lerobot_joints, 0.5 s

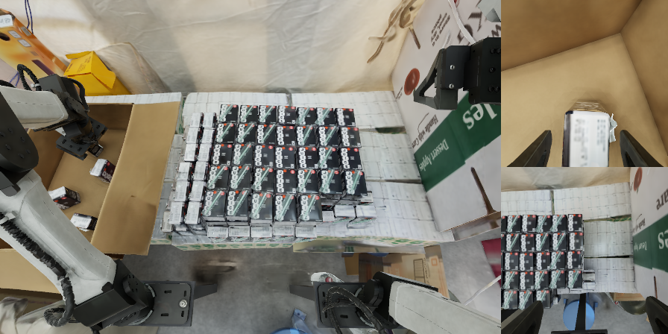R joints -13 77 98 -84 -6 -11, 275 -278 392, 46 0 -89, -2 -100 0, 94. L joints 27 127 77 -18 -19 -38, 397 490 57, 17 46 -87, 93 -36 0, 63. Camera 44 3 642, 43 1 -90, 1 -100 -1
{"right_j1.pos": -13.1, "right_j2.pos": 77.0, "right_j3.pos": 97.6, "right_j4.pos": -83.6, "right_j5.pos": -5.7, "right_j6.pos": -10.8, "right_grip.pos": 100, "left_j1.pos": 26.7, "left_j2.pos": 126.6, "left_j3.pos": 77.3, "left_j4.pos": -18.3, "left_j5.pos": -19.3, "left_j6.pos": -38.4, "left_grip.pos": 67}

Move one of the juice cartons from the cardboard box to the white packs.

{"right_j1.pos": -13.1, "right_j2.pos": 77.0, "right_j3.pos": 97.6, "right_j4.pos": -83.6, "right_j5.pos": -5.7, "right_j6.pos": -10.8, "right_grip.pos": 100, "left_j1.pos": 26.7, "left_j2.pos": 126.8, "left_j3.pos": 77.7, "left_j4.pos": -18.7, "left_j5.pos": -19.4, "left_j6.pos": -38.1, "left_grip.pos": 55}
